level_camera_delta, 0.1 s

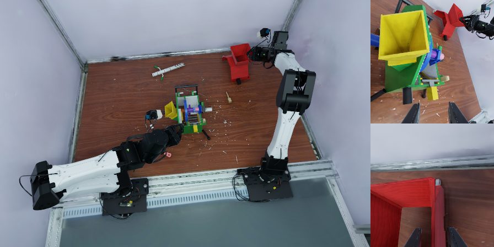R 322 806 818, -39 61 69, 92 32 24, 26. L -47 740 366, 49 43 76, 72 -69 -9, 29. Camera 936, -2 89 46, 100 2 0

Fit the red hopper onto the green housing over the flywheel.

R500500500500500500495 L500500500500500500499
